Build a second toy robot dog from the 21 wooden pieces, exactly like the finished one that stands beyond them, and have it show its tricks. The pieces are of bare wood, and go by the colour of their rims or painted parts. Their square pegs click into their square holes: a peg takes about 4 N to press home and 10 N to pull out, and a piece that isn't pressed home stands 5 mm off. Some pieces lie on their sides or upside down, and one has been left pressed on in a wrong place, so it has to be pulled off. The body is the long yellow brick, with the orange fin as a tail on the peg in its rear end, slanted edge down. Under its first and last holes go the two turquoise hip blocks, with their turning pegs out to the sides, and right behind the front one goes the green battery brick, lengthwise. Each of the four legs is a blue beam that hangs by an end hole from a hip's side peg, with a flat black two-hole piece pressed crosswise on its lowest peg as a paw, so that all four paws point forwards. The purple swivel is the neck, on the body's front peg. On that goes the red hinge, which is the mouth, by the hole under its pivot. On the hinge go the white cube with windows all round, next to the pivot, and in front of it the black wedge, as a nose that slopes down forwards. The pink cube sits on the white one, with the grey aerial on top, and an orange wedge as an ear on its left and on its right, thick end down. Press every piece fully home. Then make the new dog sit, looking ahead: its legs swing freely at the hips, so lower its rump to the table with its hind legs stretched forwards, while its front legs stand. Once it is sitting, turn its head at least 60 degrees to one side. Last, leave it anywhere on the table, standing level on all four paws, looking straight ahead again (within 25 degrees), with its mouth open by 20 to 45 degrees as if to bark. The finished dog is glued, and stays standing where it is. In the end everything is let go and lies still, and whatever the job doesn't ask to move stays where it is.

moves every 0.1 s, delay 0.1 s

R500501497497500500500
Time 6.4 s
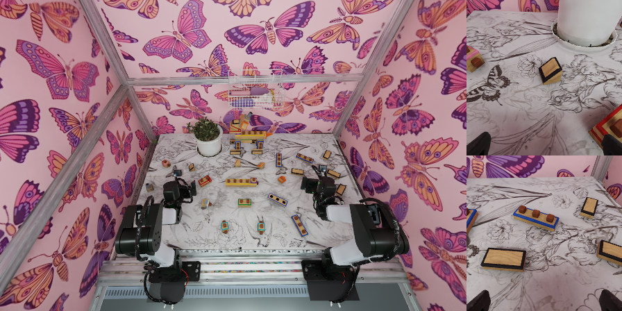C552 R594706378518543589598497482091 L433713378502545589600504496091

R500502493493500500500
R499502493488501501500
R497499495485502503500
R494499502480503505500
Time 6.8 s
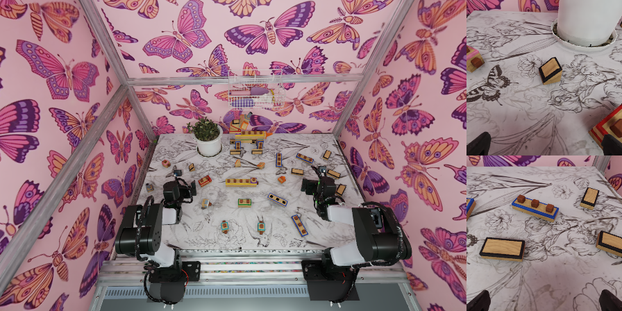C552 R594708377518550585598496482091 L433713378502545589600504496091

R490503504475504506500
R488506504471504506500
R488511502469504506500
R490517499467504506500
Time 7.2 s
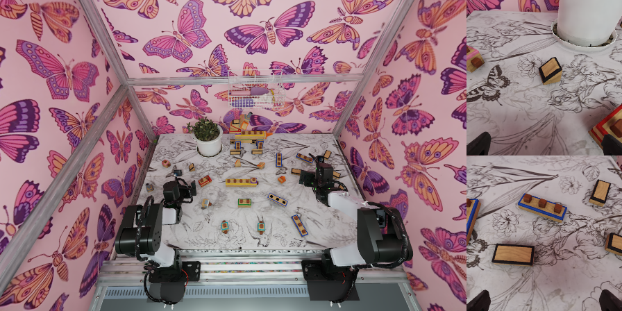C552 R591704383515565575598498481091 L433713378502545589600504496091

R490517497467504506500
R488514498468503506500
R486511498470503506500
R486510497471502506500
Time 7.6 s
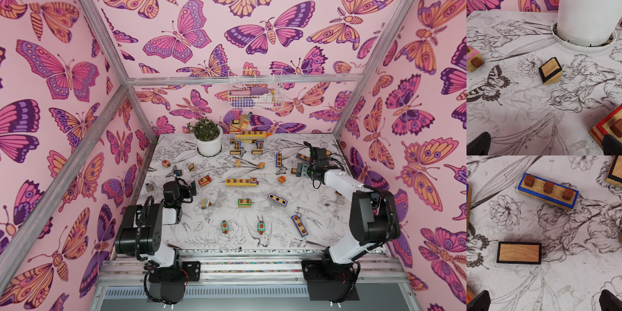C552 R589706389514583555598498478091 L433713378502545589600504496091

R487510495472503506500
R488509495473502506494
R487507496474502506494
R488506498478502505500
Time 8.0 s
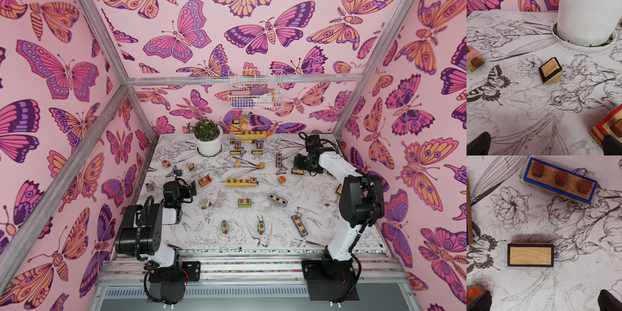C552 R586707394510592537597498477089 L433713378502545589600504496091

R489505500481502504500
R491509499486501503500
R493512500490501502500
R495514496492500501500
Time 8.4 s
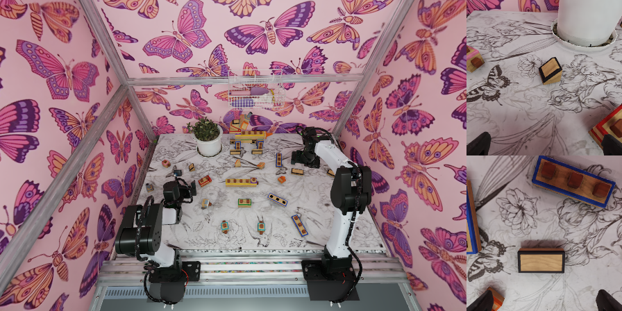C552 R583708399507597523597499475086 L433713378502545589600504496091

R496514495494500501500
R496509496496500501500
R496505496497500500500
R497505496497500500500
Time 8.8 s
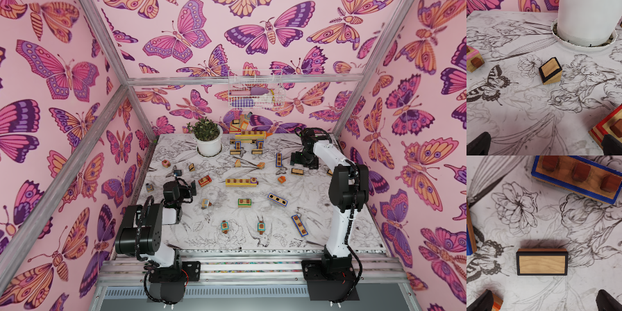C552 R583711399506598520597499475086 L433713378502545589600504496091

R497505496497500500500
R497505496497500500500
R497505496497500500500
R498505497497500500500
R499504497497500500500
R500503497
hold
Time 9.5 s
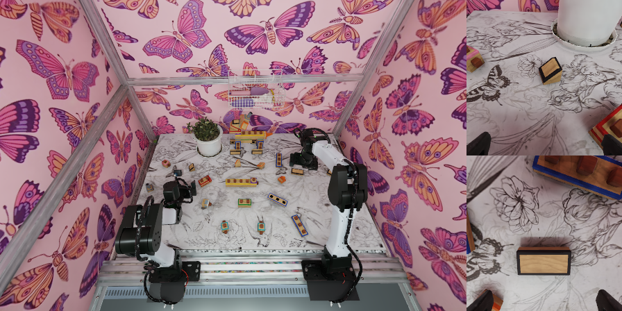C552 R582712398506598518597499475086 L433713378502545589600504496091

R500497501
R500496502
R499497502
R500498502
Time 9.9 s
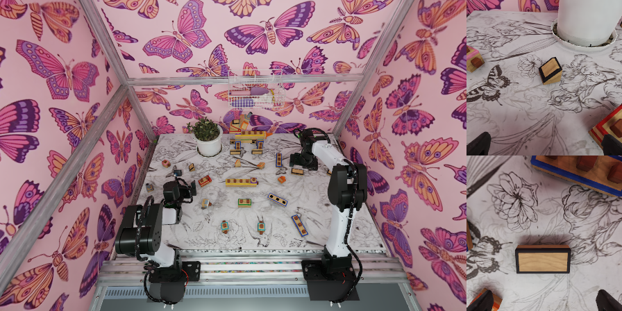C552 R582713397506598517597498475086 L433713378502545589600504496091

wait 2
R499506505502500500500
R498513509503500500500
R498523510503500500500
R498533507
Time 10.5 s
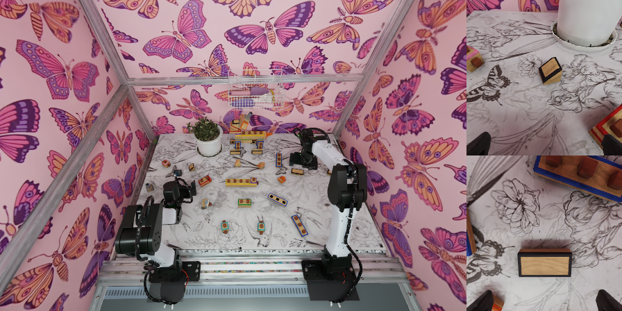C552 R582713399506598519597499475086 L433713378502545589600504496091

R500536502499499500500
R501533499
R501524499499500500500
R501517497
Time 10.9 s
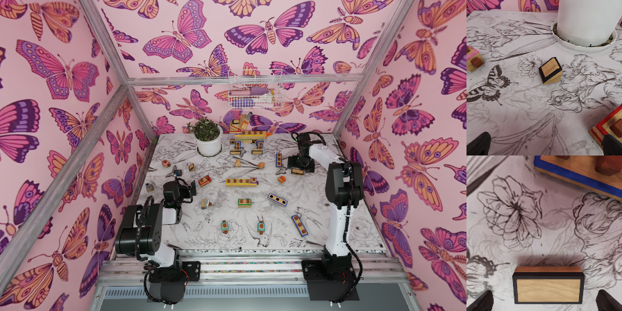C552 R582721400506598518597499475086 L433713378502545589600504496091

R501512498
R501511497
R501509497
R501509497
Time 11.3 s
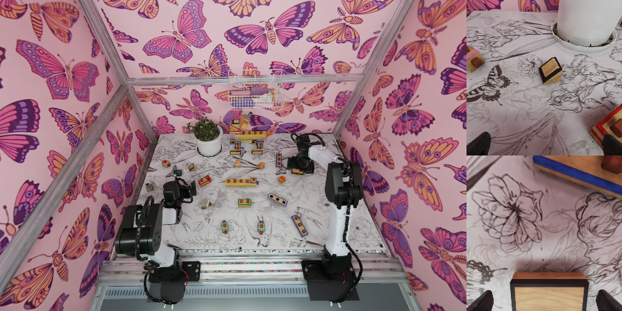C552 R582723400506598519597499475086 L433713378502545589600504496091

R502509496
R501509495
R501507496
R501504498
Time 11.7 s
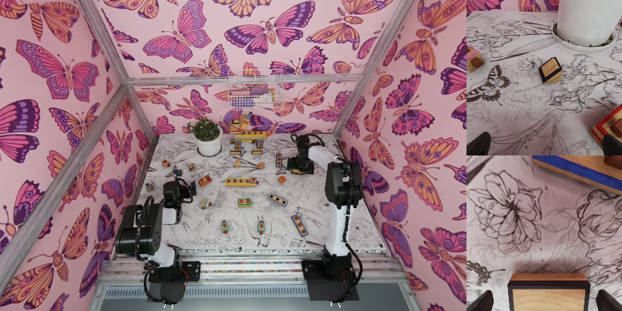C552 R582724400506598518597499475086 L433713378502545589600504496091

R501502500
hold
hold
hold
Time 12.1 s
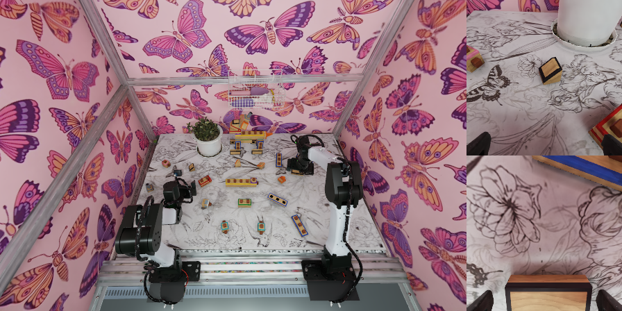C552 R582725400506598518597499475086 L433713378502545589600504496091

hold
R501500500499500500460
R501500500499500500460
R501500500499500500460
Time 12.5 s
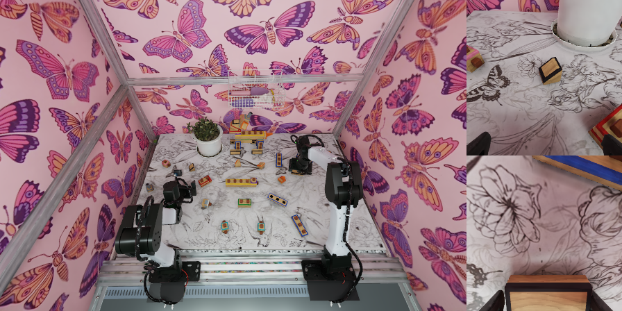C552 R582725399506598518597499475065 L433713378502545589600504496091

R500499500499500500460
R500499500499500500460
R500499500499500500460
R500490498499499500490
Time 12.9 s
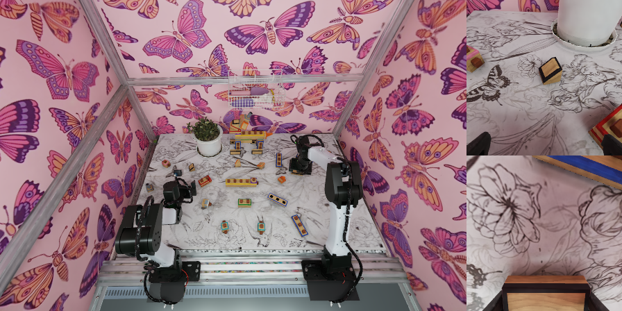C552 R582725399506598518597499475063 L433713378502545589600504496091

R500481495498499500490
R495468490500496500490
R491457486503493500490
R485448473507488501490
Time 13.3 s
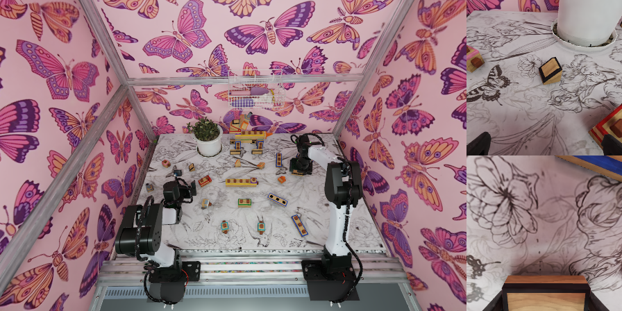C552 R582724398506599514597498476063 L433713378502545589600504496091

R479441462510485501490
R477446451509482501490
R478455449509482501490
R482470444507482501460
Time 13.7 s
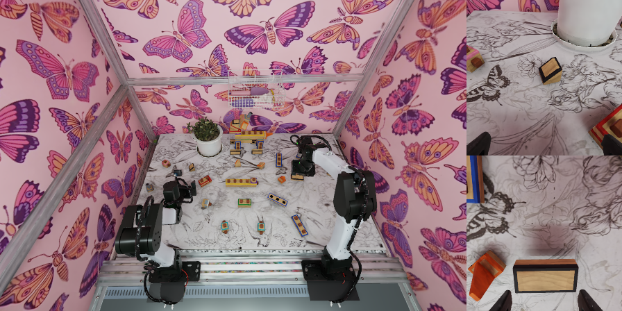C552 R576710385504598520599499489039 L433713378502545589600504496091

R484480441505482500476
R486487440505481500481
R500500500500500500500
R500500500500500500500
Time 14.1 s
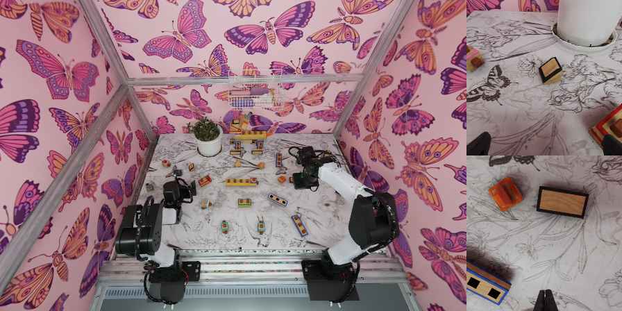C552 R572705365501598520600498505000 L433713378502545589600504496091

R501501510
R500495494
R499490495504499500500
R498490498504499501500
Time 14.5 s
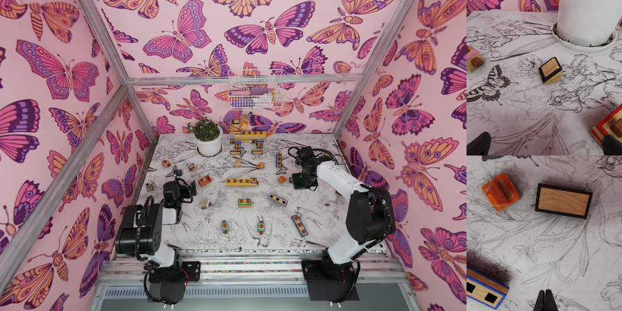C552 R572708367501599517600498503000 L433713378502545589600504496091

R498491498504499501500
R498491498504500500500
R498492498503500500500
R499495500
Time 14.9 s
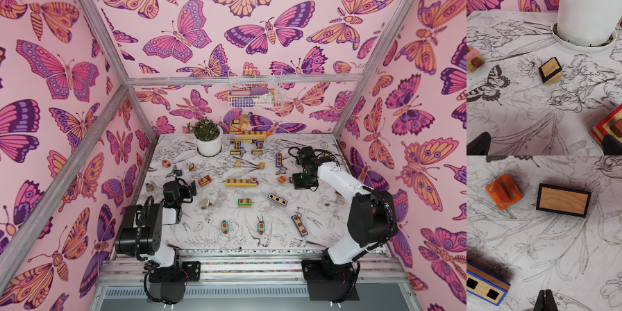C552 R572706367501598519600499504000 L433713378502545589600504496091

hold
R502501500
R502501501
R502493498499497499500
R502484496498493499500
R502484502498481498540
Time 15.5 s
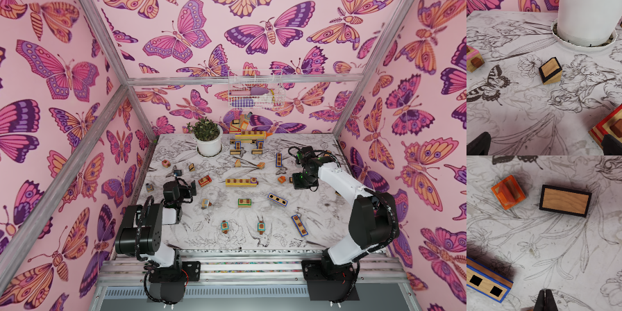C552 R572705366500598520600499504000 L433713378502545589600504496091

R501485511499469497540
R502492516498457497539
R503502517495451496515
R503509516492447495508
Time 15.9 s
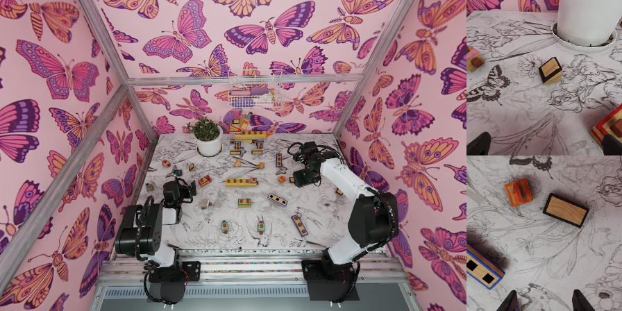C552 R572701369500598520595494530049 L433713378502545589600504496091

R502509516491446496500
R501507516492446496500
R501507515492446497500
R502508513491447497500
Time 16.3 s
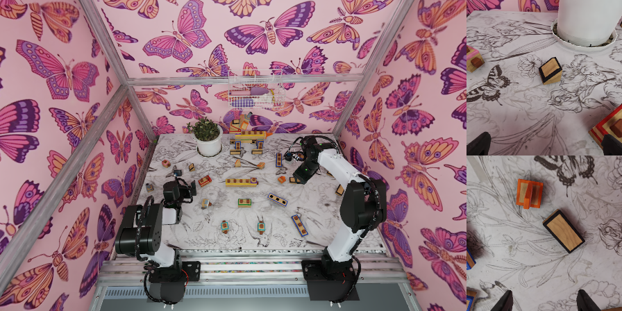C552 R572703376499599514570491571053 L433713378502545589600504496091

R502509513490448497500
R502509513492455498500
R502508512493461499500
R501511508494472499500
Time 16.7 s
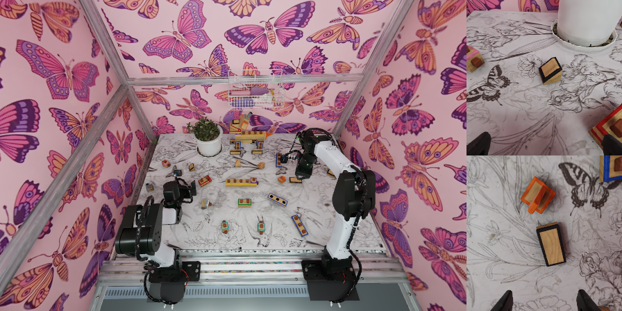C552 R572705382499600508531492595053 L433713378502545589600504496091

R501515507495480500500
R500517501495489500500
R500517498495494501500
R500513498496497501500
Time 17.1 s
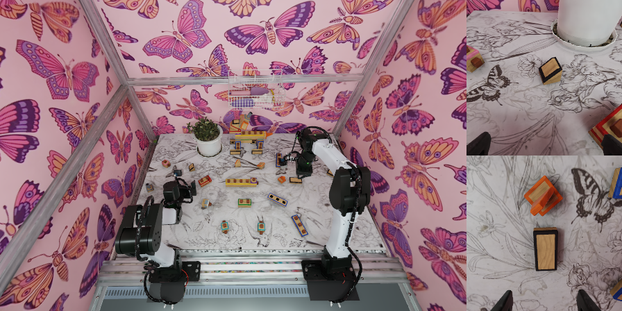C552 R572707383499600506514494599053 L433713378502545589600504496091

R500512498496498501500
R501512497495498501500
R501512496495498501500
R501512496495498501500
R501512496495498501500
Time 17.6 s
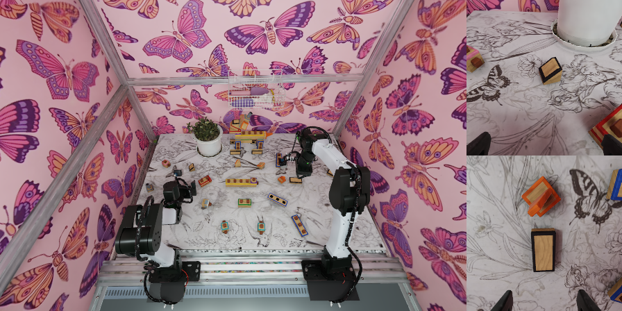C552 R572708384499600507513493599053 L433713378502545589600504496091

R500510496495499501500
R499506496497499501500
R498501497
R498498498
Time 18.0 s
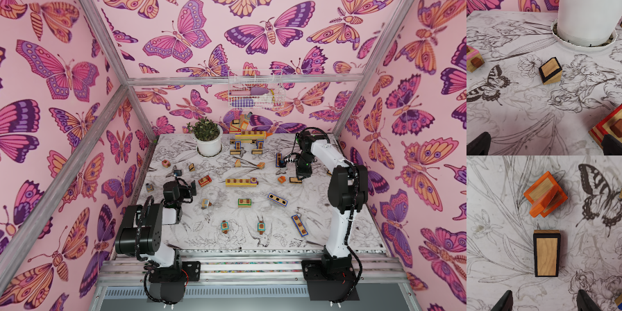C552 R573711383499600503512497599053 L433713378502545589600504496091

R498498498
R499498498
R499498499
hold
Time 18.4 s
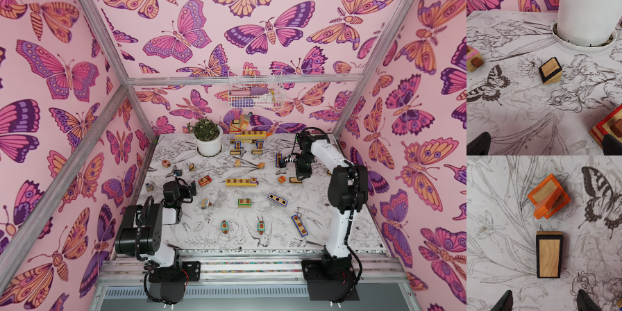C552 R572711383498600503511498599053 L433713378502545589600504496091

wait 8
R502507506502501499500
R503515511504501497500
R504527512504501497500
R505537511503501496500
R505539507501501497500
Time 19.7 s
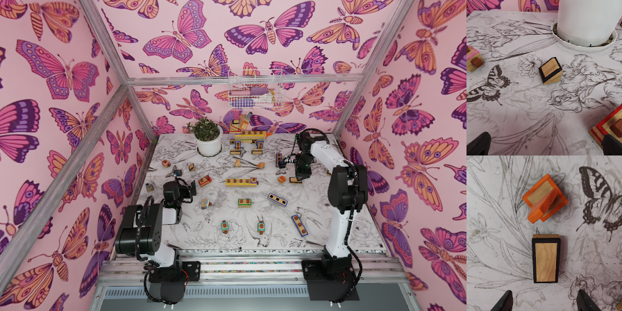C552 R572714384498600504511496599053 L433713378502545589600504496091

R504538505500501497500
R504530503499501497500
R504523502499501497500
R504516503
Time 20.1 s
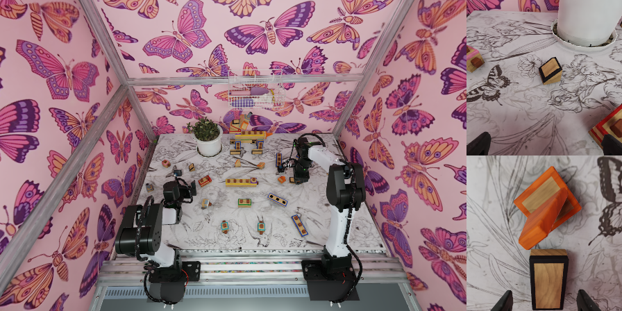C552 R572722384499600504511497599053 L433713378502545589600504496091

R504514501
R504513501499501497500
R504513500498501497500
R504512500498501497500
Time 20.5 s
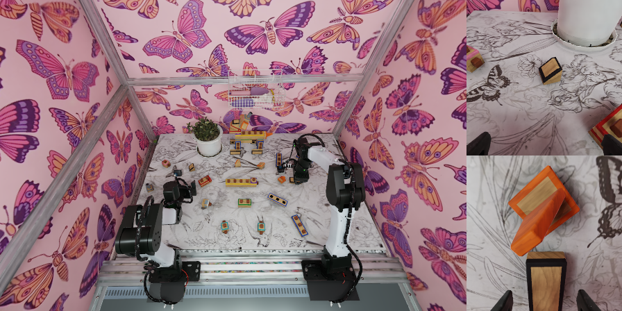C552 R572722384499600504511496599053 L433713378502545589600504496091

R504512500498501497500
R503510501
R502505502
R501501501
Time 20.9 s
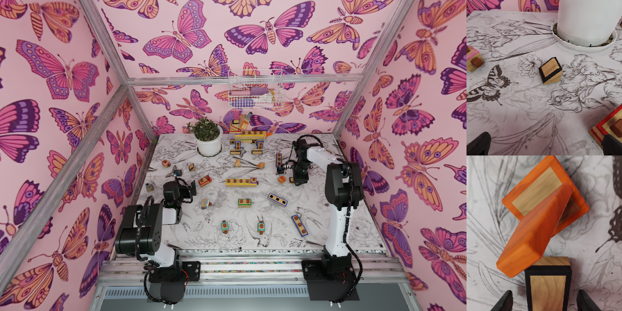C552 R573726384501600502512498599053 L433713378502545589600504496091

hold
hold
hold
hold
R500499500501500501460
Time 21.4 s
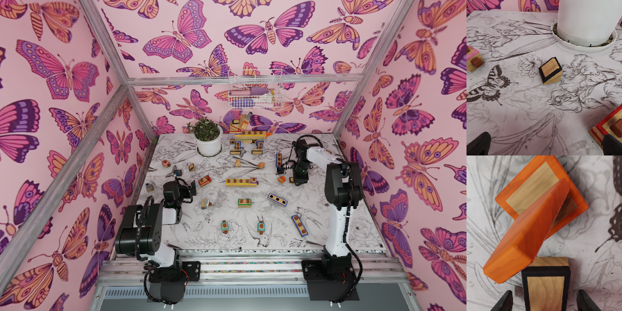C552 R574726384502600502512497599053 L433713378502545589600504496091

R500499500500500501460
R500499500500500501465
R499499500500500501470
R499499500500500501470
